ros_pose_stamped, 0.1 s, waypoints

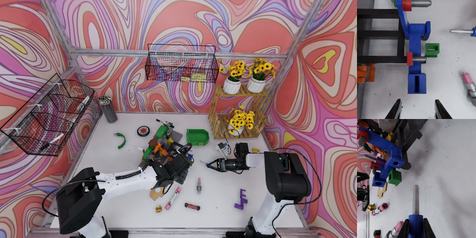R 319 -170 44, 16 89 -42, 47 -44 -77, 15. L 270 -9 89, 54 -28 -79, -47 -88 -1, 36. Camera -90 15 818, 70 -1 -72, 0 -100 2
right_pose: {position: {x: 0.3194, y: -0.1700, z: 0.0442}, orientation: {x: -0.826, y: -0.163, z: -0.197, w: 0.502}}
right_gripper: {position: 0.0152}
left_pose: {position: {x: 0.2701, y: -0.0087, z: 0.0888}, orientation: {x: 0.918, y: -0.231, z: 0.313, w: 0.075}}
left_gripper: {position: 0.0365}

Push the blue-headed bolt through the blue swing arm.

right_pose: {position: {x: 0.3274, y: -0.1520, z: 0.0602}, orientation: {x: -0.785, y: -0.246, z: -0.221, w: 0.523}}
right_gripper: {position: 0.0000}
left_pose: {position: {x: 0.2703, y: -0.0088, z: 0.0879}, orientation: {x: 0.917, y: -0.234, z: 0.313, w: 0.075}}
left_gripper: {position: 0.0381}
